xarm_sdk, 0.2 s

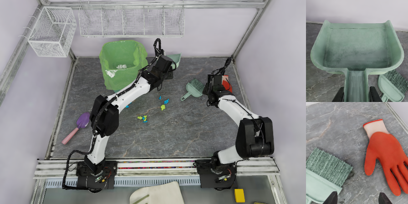R 404 -327 122, 66 -32 -68, -42 -91 1, 50. L 474 -57 200, 74 -30 -60, -15 -95 29, 26. Camera -124 31 935, 48 -2 -88, -2 -100 1
right.set_servo_cartesian([404.1, -326.9, 121.6, 178.9, -46.9, -24.3])
right.set_gripper_position(471)
left.set_servo_cartesian([473.7, -56.6, 199.8, 154.2, -48.0, 10.9])
left.set_gripper_position(243)

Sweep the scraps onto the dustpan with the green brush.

right.set_gripper_position(469)
left.set_servo_cartesian([484.2, -66.2, 153.2, 164.7, -51.6, 0.9])
left.set_gripper_position(0)
